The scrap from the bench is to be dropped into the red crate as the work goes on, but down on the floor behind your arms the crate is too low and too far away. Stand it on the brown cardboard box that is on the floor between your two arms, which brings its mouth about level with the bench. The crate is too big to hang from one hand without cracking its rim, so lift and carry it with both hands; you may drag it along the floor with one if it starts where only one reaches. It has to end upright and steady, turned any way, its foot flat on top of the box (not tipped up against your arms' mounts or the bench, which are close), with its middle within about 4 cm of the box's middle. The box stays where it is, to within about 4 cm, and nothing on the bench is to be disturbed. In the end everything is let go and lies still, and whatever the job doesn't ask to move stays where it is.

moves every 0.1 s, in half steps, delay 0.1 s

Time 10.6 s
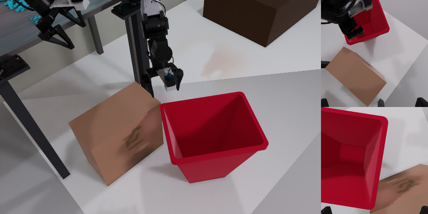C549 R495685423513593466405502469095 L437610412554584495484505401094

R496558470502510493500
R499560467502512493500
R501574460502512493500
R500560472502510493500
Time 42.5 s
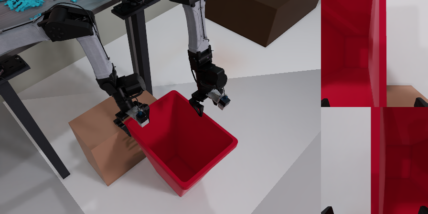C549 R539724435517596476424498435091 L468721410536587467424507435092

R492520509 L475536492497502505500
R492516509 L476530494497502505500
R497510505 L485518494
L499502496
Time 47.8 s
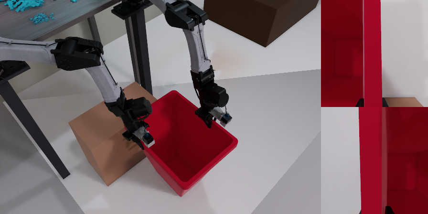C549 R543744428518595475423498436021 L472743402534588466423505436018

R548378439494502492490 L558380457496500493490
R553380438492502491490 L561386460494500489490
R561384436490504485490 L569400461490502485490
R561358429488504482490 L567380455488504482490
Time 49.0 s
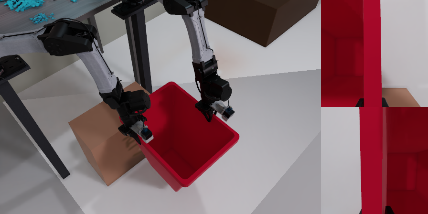C549 R541728426514597480425497434021 L469725398530591472424505435018

R541348440488502482490 L546370452486502483490
R538362442488504482490 L542384457486502483490
R540372448488502482490 L541394461486502483490
R532348445488502482490 L534374453484502484490
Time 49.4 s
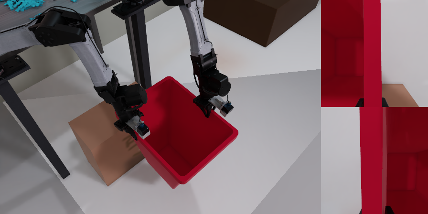C549 R539720425513597480425497434021 L468716397530591473424505435018

R533364449488502482490 L535388458484502484490
R516332450489502483490 L517354455486502486490
R529352450488502482490 L530376455484502484490
R516328450490500482490 L514354452486502486490
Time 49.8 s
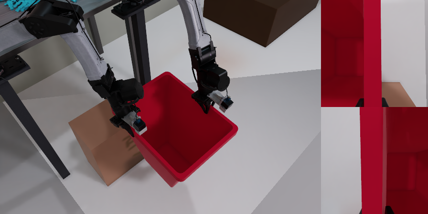C549 R536711423513597480425496434021 L465707395530591473425505434018

R524356454490502482490 L524380454486502486490
R510336458492500484490 L509358454487500487490
R518360465492500484490 L517384460487500487490
R505338465492498484490 L504362458487500487490
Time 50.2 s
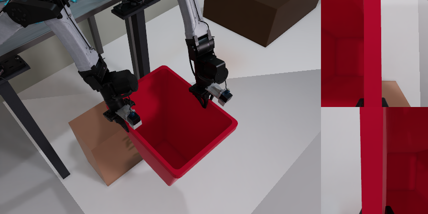C549 R533699421513597479425496434021 L462695392531591472425505434018

R517362468493498482490 L517386460487500487490
R506336466493498482490 L506362456487500487490
R517360470493498482490 L515384459487500487490
R507334471493498482490 L502360459487498487490
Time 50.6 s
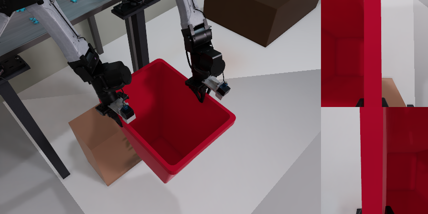C549 R529688419513597480426496433021 L459684390531591472425505434018

R514358476492498481490 L511384463486498486490
R504336476493496482490 L499362462487498487490
R512360480493496482490 L510386465487498487490
R495340488493496482490 L494366474487498487490
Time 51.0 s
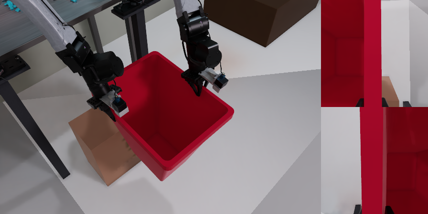C549 R526677417513597480426496433021 L455673388531591473426505433018

R482320494492496481490 L479348478486498486490
R489340496492496481490 L485366482486498486490
R475338513490496482490 L471364496486498486490
R459346529490494482490 L459370510486496486490
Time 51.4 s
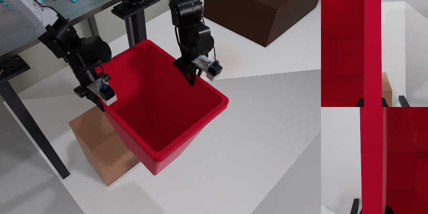C549 R519663416513597480426496433021 L449659388531591473426505433018

R446364545494496484490 L445388525488498489490
R446378550494496484490 L442400533488500489490
R456396550494496484490 L450418534488500489490
R475414536492498484490 L471436521487500487490
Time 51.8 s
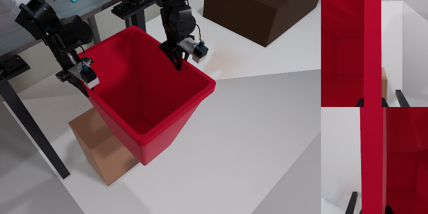C549 R508651424514597480427496432021 L438648394532591473427506432018

R477424538492498484490 L472444523487502487490
R474428540489498483490 L469448528485502489490
R464428551489498483490 L459448539484502487490
R478430536489498483490 L471448524484502487490
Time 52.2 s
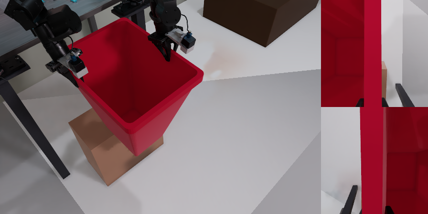C549 R499648432514597481428497431021 L429645402532591475427507432018

R478436533489500483490 L471454524484504487490
R475442536489500483490 L469460528484504487490
R467448551489500483490 L461464540484502487490
R476448540490498485490 L469466528485502489490
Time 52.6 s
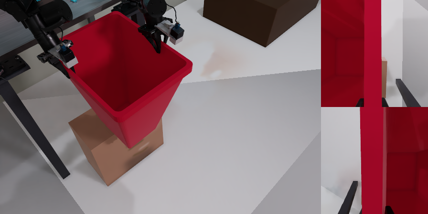C549 R491646440515597481427497431021 L421644410533591474427507432018

R475454539489498486490 L469468528485502489490
R474458537489500486490 L466472531485504489490
R463462549489500486490 L455476540485504489490
R474462537489500486490 L468476527487504490490
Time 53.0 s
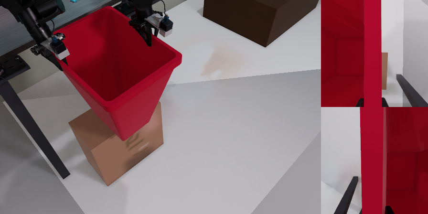C549 R483646449515597481428498431021 L414644419534591474428508431018

R474466534490498488490 L468478527487504490490
R474468532490500488490 L469480526487504490490
R473468533489500486490 L466480525487504490490
R479468528490498488490 L473480517487504490490
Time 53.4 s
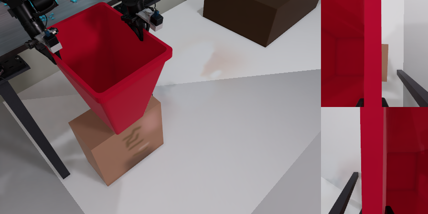C549 R476646458515597481428498431021 L406644427534591474427508432018

R485468520490500488490 L481480511487504490490
R492468512490500488490 L487482506487504490490
R495470509490498488490 L491480502487502490490
R498470507490498488490 L496482498487502490490
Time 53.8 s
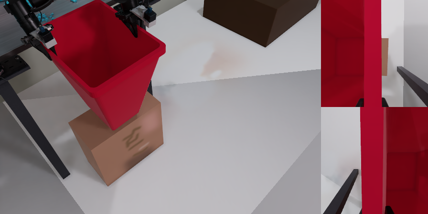C549 R471646463516597481427498431021 L402644432534590474427508432018

R499472506490498488490 L497482497490502490490
R502472506490498488490 L499482496490502490490
R502472506490498488490 L500482497490502490490
R504472505490500488490 L500482497490502490490
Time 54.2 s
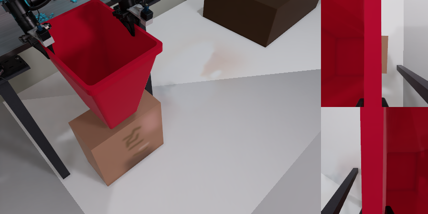C549 R469646465516597481428498431021 L399645435534590474427508432018

R507472502490500488490 L503482495490502490490
R510472497491500489490 L508482491490502490490
R515470493491500489490 L510482487490502490490
R514470491491500489490 L511480485490502490490
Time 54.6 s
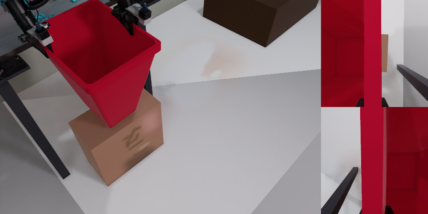C549 R468647466516597481428498431021 L398645436534590474428508431018

R514470491491500489490 L511480485490502490490
R514470491491500489490 L511480485490502490490
R514472491491500489490 L510482487491502492490
R512478493494500492490 L507484489492502494490
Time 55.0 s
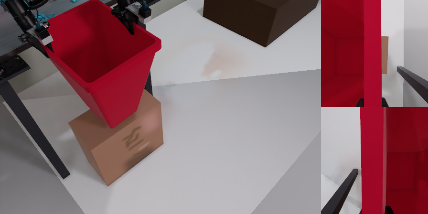C549 R468645466518596479428498431021 L399644435536589472428508431018

R508486494498500494490 L504488492495504497490
R505492496 L501492494
R503496497 L501494494
L499496496
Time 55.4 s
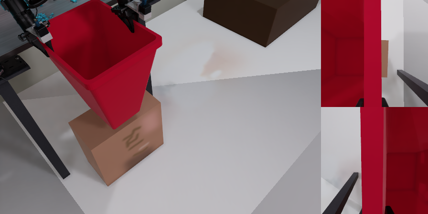C549 R469643465520595476428498431021 L399643435538588470428508431018

L500498497
hold
R503502503
R503502503
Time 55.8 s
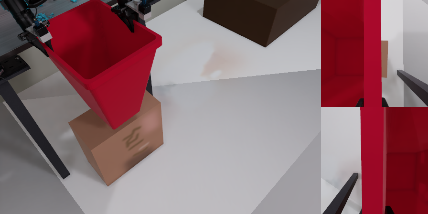C549 R469643465520595476427498431021 L399643435538588470427508432018

R501504502
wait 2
R503504503
R499516506 L498512501
R496530508 L495524504501500502490
R496540508503500500490 L497534505
R498546510 L497538505
R499544511 L499538506
R499532511 L501528507
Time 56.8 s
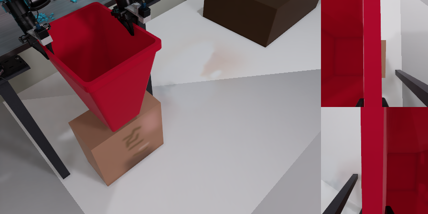C549 R469646464520595475427498431021 L399646434536588468427506432018

R500530513 L501526507
R500530513 L501526507
R500534513 L501530507
R500534513 L501530507
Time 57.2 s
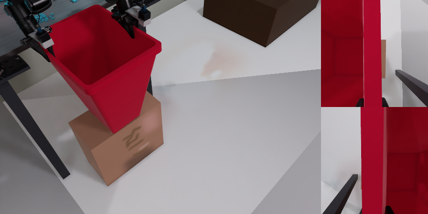C549 R469649464520595475427498431021 L399649434536588468426506432018

R500530513 L501526507
R500524513 L501520507
R500520513 L501516507
R500516513 L501512507
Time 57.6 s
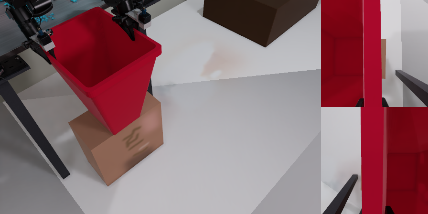C549 R469651464520595476427498431021 L399651434536588468426506433018

R500516513 L501512507
R500516513 L501510507
R500516513 L501510507
R500514513 L502508506
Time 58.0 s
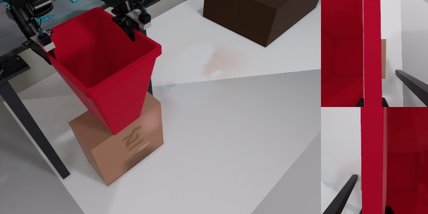C549 R469652464521595476427498431021 L399651434536588468426506433018

R500510513 L501506504
R502510512 L501506504
R502508512 L501504504
R500506510 L501504504
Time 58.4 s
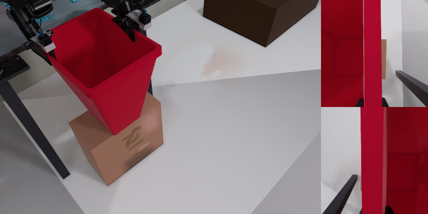C549 R469652464521595475427498431021 L399652434537587468427506432018

R499506511 L498504504
R498506510 L498504504
R498504510 L498502504
R498504507 L497502503
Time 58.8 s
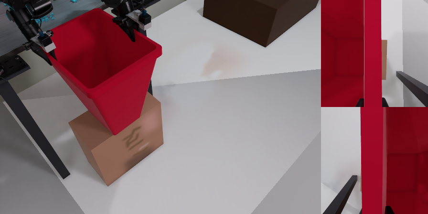C549 R469652465521595475427498431021 L399652434537587469427506432018

R498504507 L498502504
R498504507 L497502503
R497504505 L498502504
R497504505 L497502503
R497504505 L497502503
R497504505 L497502503
R497504505 L497502503
R497504505 L497502503
R497504505 L497502503
R497502505503500503535 L497502503503500503538
R498502504503500503535 L497502503503500503538
R497502503503500503528 L498502501501500502529
R493492479493500504500
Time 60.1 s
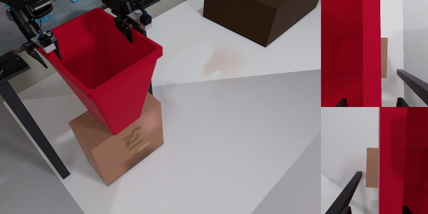C549 R469654469522596481427503431054 L398652435536588470427507432054

R491486471488500505500
R491486471488500505500
R493488472490500503500
R491460479490500503500 L497470503
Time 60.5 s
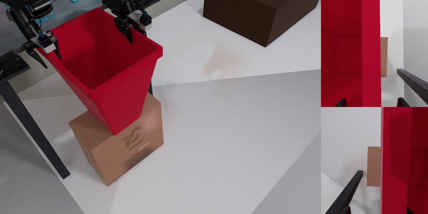C549 R469654469521596481427502431055 L398653435536588470427507432055

R490436490494500502500 L491444508
R488400505 L486404514
R488380520 L478378518
R491382536507498499500 L471374509493500504500
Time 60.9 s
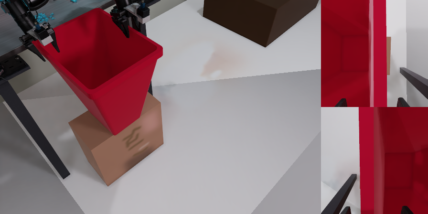C549 R467643464519594473427496432055 L398644438539588474428512432055

R494394549512498498500 L462382495488502507500
R501440551516498497500 L466426481485504510500
R504476546517498496500 L472464476486504509500
R508502538515496496500 L480488475487504506500
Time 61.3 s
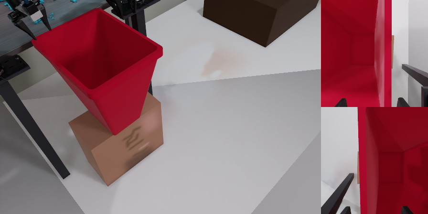C549 R465626465518594472427494432055 L396627442539588475428512432055

R506504526510498497500 L487492485490502503500
R504502515506498498500 L492492491494500502500
R505500512 L496492493
R504500507 L500492497
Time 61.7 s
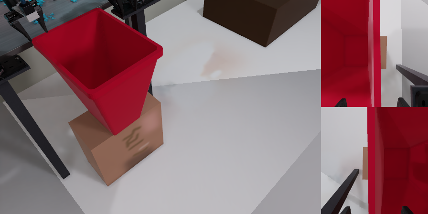C549 R466626468519595477427498431055 L394627439536588471427508432055

R504500505 L503492500
R501498502 L504494502
L503496500
hold
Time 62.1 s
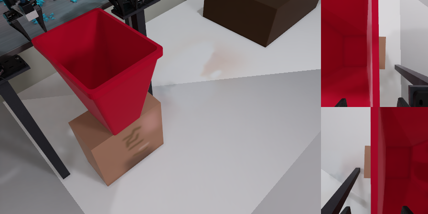C549 R466627469519596478428499431055 L394626439536588470427507432055

hold
hold
hold
hold
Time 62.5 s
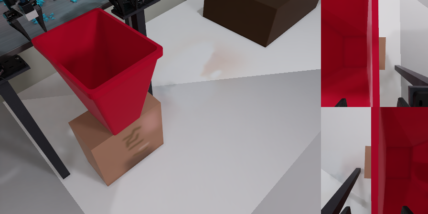C549 R466627469520595478428499431055 L394626439536588470427507432055

hold
hold
hold
hold
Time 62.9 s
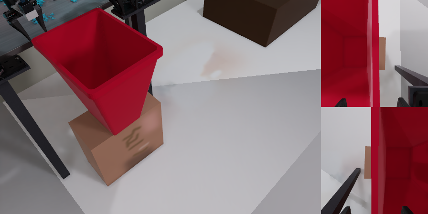C549 R466626469520595478428499431055 L394626439537588470427507432055

hold
hold
hold
hold
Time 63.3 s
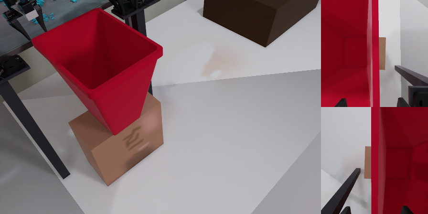C549 R466626469520595478428499431055 L394626439537588470427507432055

done
